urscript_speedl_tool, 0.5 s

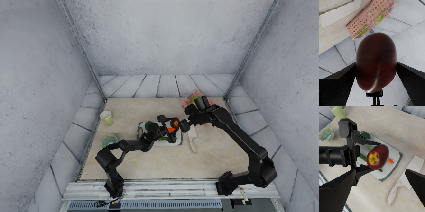R 144 640 431, -49 79 37, 76 17 63, 86. L 98 711 464, 80 10 59, -43 -60 68, 64. Camera 902, 0 76 66, 100 1 0

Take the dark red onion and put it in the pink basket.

speedl(in_tool([0.008, 0.000, 0.064, 0.00, 0.00, 0.00]), a=5) # right
rq_move(0) # right
speedl(in_tool([-0.002, -0.003, 0.000, 0.01, 0.00, 0.00]), a=5) # left
rq_move(81) # left
